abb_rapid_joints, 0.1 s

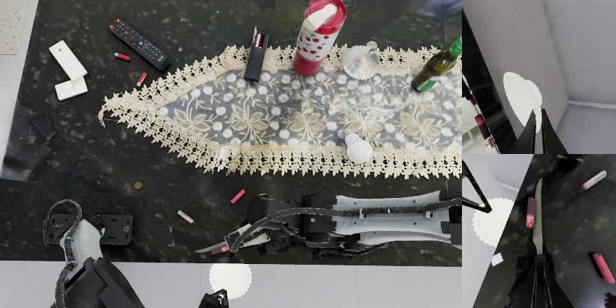R joints 85 62 19 -19 -9 -25, -5 -79 15, -12 48 -87, 93 35 7, 12. L joints -132 127 73 -45 -38 -21, -149 -11 -42, 55 -32 -78, -72 30 -63, 10. Camera -73 -24 886, 29 0 -96, 1 -100 1
T_ROB_R: MoveAbsJ [84.5,61.8,18.9,-18.9,-9.1,-24.7], vmax, fine, tool0;
T_ROB_R: g_MoveTo 12.4;
T_ROB_L: MoveAbsJ [-132.2,127.5,73.0,-44.9,-38.0,-20.7], vmax, fine, tool0;
T_ROB_L: g_MoveTo 9.7;

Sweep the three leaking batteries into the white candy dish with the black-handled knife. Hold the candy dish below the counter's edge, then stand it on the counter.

T_ROB_R: MoveAbsJ [89.8,59.4,17.2,-18.5,-10.6,-18.8], vmax, fine, tool0;
T_ROB_R: g_MoveTo 0.0;
T_ROB_L: MoveAbsJ [-132.1,127.8,72.9,-44.7,-38.1,-20.6], vmax, fine, tool0;
T_ROB_L: g_MoveTo 0.0;
